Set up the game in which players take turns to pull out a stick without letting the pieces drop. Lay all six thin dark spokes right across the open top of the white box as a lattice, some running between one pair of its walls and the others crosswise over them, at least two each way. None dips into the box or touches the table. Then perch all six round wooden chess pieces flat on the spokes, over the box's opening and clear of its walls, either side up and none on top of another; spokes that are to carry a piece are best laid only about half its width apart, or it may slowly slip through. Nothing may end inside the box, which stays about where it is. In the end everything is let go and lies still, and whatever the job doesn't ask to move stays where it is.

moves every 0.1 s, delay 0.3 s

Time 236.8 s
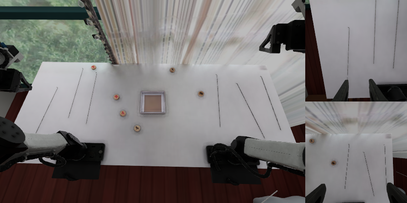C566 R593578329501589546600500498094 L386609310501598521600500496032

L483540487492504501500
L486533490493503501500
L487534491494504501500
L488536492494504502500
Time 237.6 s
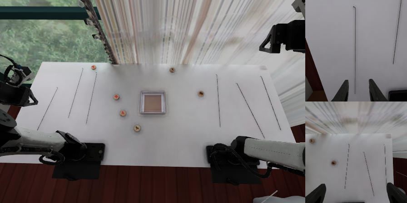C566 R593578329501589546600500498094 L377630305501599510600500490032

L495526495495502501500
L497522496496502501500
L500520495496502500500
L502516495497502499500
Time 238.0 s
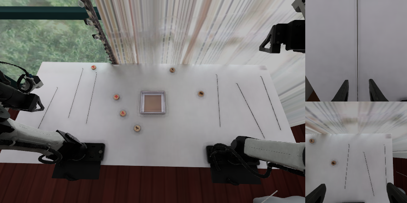C566 R593578329501589546600500498094 L375642304500600504599501488032

L502513495497501499500
L503513495497501499500
L504513495497501498500
L505512494497501498500
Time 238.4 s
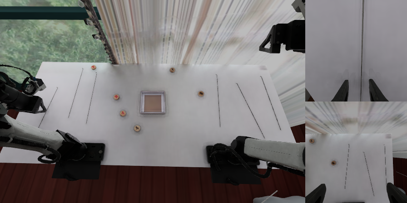C566 R593578329501589546600500498094 L374646304498600503599502488032

L505512494497501498500
L506512494497501498500
L506510494497501497500
L505508494497501497500
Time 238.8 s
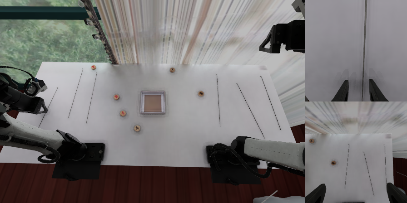C566 R593578329501589546600500498094 L374649304498600503599503488032

L505505494497501497500
L506505494497501498500
L506504494497501498500
L506504493497501497500
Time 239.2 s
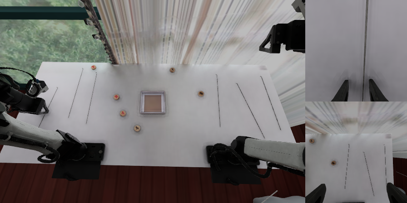C566 R593578329501589546600500498094 L373651304498600503599503488032

L506504493497501497500
L505503495497501498500
L506503495497501498500
R510506498498500500500 L506502495497501498468
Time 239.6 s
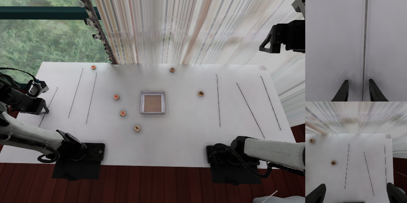C566 R593578329501589546600500498094 L374651304498600503599503488032

R520513496496500500500 L505501494497500498468
R528520495494499500500 L502501496498500499487
R529524495493497501500 L500501498
R527526497493495502460 L500501498
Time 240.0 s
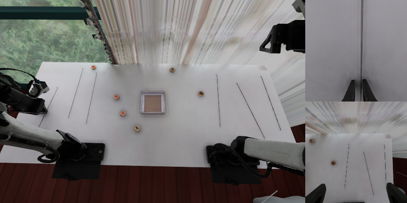C566 R593578329502589546600500497094 L374651303499600502599501487013

R527526498494494502460 L500501498
R526526499495494502460 L500492498
R526526500495493501477 L500483498
R526527501495493501486 L501473498499502500498
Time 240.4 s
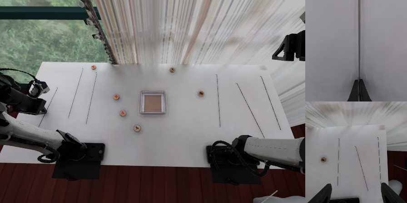C566 R604584326504592539600498493076 L375651303500600502599501487002

R526528501496494501500 L502464499499504500498
R525529501496495501500 L510457503501508501498
R523529501496495501500 L519451505504511502498
R517521503498495501500 L520457505504510502498
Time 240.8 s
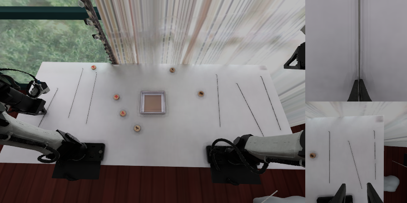C566 R614593324503595531600499494033 L376651302501600500599499487002

R515519503498495501500 L528467505504511501498
R514519502498496501500 L535476505504512501498
R515522500497497501500 L543480505504513501498
R511519500497497502500 L535484501503509500498
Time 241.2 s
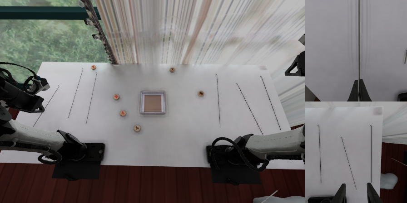C566 R622601323502597525600499496033 L380641301501600497597498477002

R511519500497497501500 L535487500503508499498
R512520500497497501500 L538491501503508499498
R514524498496498501500 L547492501503510499498
R512521498496498501500 L537490501504506500498
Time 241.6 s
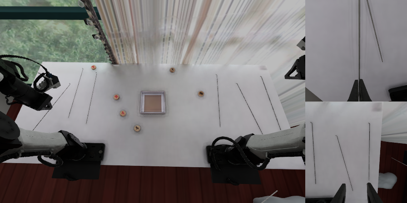C566 R625606323501597523600500497033 L391637303500600498593499463002

R512521498496498500500 L535490501504505499498
R512522498496498500500 L538491501504505499498
R513526496495498500500 L546492500503508499498
R511522496495498500500 L537492499503504499498
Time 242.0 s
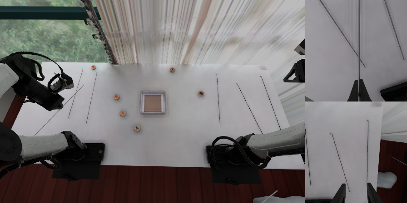C566 R629612323500598520600500498033 L403637304500600498586499449002

R511523497495498500500 L535492499504503498498
R511523497495498500500 L538493500504503498498
R511527496495499500500 L546493500504507498498
R509523496495499501500 L536492500503504498498
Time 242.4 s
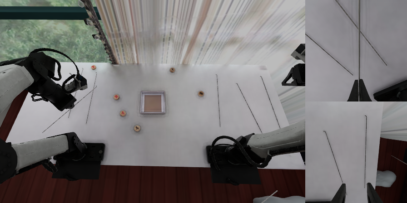C566 R632617322500599517600500499033 L415637304499600498578499438002

R508523496495499501500 L535492500503502497498
R509524497495499500500 L537492500503503497498
R509529495495499501500 L546493501503506497498
R507525495495499501500 L536492502503503497498
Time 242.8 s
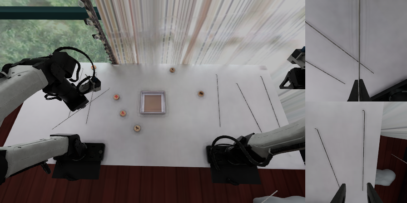C566 R634623322500599513600500499033 L427637305499600498570500428002

R507524495495498501500 L536492505503502497498
R506525496495498500500 L541490509504503496498
R506529496494498501500 L550489511505507495498
R504525495494499501500 L540489512506504495498
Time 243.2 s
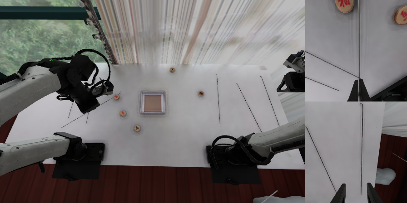C566 R636630322500600510600500499033 L438638303498600497561499421002

R504525496495499501500 L541489513506503494498
R503525495495499501500 L546489513506504493498
R502529495494499501500 L555489514506508493498
R501525495494499501500 L546489513506505493498
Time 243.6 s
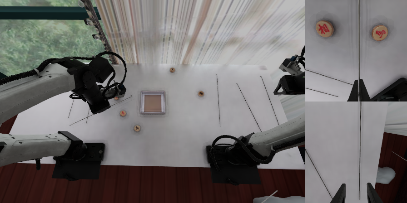C566 R638636322501600506600499499033 L449638302496600495552498414002

R500522495495499501500 L546489513506504492498
R500519496497499501500 L548489512505505492498
R499521496497499501500 L557489511505508492498
R498519496496499502500 L548489511504506492498
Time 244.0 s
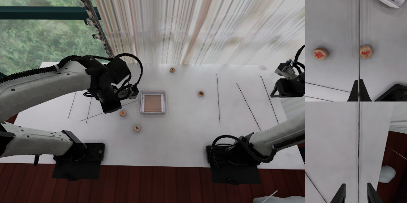C566 R639642321501600503600499499033 L460638303496600496542499409002

R498518496496499502500 L548489510504506492498
R498516496497499502500 L549488509503507492498
R497516496497499502500 L557488507503510492498
R497514496497499502500 L547489506503507493498
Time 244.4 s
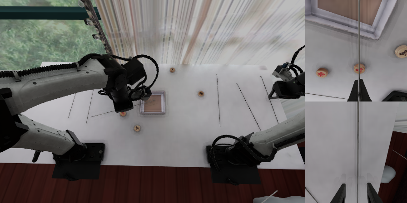C566 R640646321501600502600499499033 L472638305496600498531499405002

R497514496497499502500 L546489505502508493498
R496513495497499502500 L548489505502509493498
R496513494497499502500 L552489504501510493498
R496512494497499502500 L550491502501511494498
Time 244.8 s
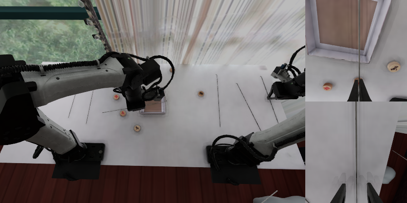C566 R640648321502600502600498499033 L484638306497600499521500402002

R496510494497499502500 L543492500500510495498
R496509495497499503500 L535492499500509496498
R496508495497499503500 L528495498499507496498
R496508495496499503500 L523497498499505496498
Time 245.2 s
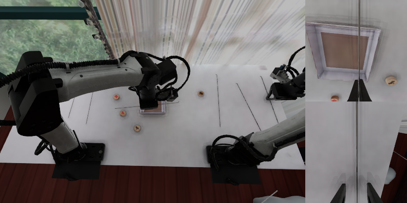C566 R640649321502600503600498499033 L496639308499600501513501401002

R496508495497499503500 L521498499499504496498
R497506496497499502500 L518495499499503496498
R498503497 L517495499500502495498
R498501498 L515495499500501494498
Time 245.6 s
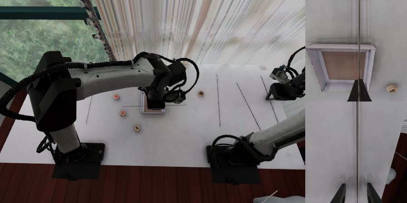C566 R640651321502600502600499499033 L504641308499600501505501400002

R499501498 L514497499500501494498
R499501498 L514498500500501494498
R499501498 L513501500500501494498
R499501498 L512503499500501495498
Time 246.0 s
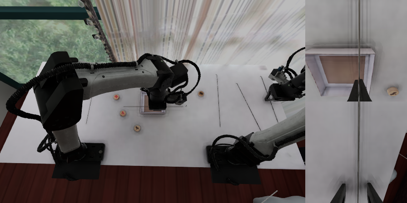C566 R640651321501600501600499499033 L505642308498600500503500400002

R499501498 L511502498500500495498
R499501498 L511501498499500495498
R499501498 L511499498500500495498
R499501498 L511498498500500495498
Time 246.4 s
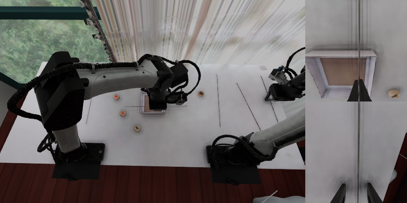C566 R640651321501600501600499499033 L505643308499600501503501400002

R498501498 L511498498499500495498
R498501498 L510498498499500495498
R498501498 L509497498499500496498
R499501498 L508498497499500496498
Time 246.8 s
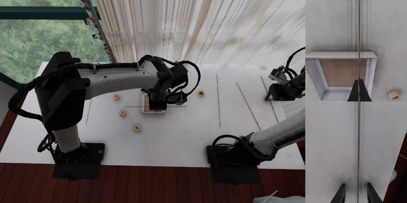C566 R640651321501600501600499499033 L505644308499600501503501400002

R499501498 L506498497499500497498
R498501498 L504498498
R498501498 L502498499
R498501498 L500498500
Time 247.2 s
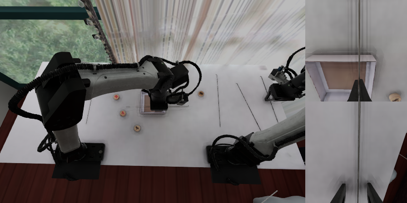C566 R640651321501600501600499500033 L507644308501600501502501400002

R498501498 L500498501
R498501498 L500498501
R498501498 L500498501
R498501498 L500498501
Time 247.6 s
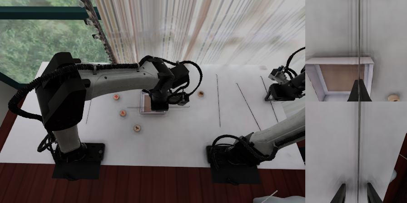C566 R640651321501600501600499500033 L508644308503600500502500400002

R499501498 L500498501
R499501498 L500498501
R498501498 L500498501
R498501499 L500498501
R498501499 L500498501
R499501498 L500498501
R499501498 L500498501
R499501498 L500498501
R498501499 L500498501
R498501499499500501468 L500500501
R498501499499500501468 L500502501
R500501499500500500487 L500503501
L500504500
L500505500500500500514
L500505501500500500508
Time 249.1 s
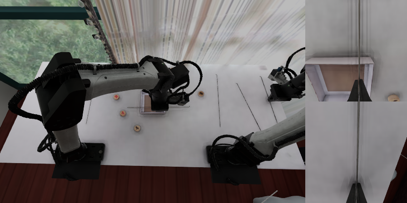C566 R639651320500600500600500500002 L508644308503600500502500400002

R500492500 L500505501500500500505
R500484500 L500505500
R499474500500498500499 L500490500
R498465500500496500499 L500475500
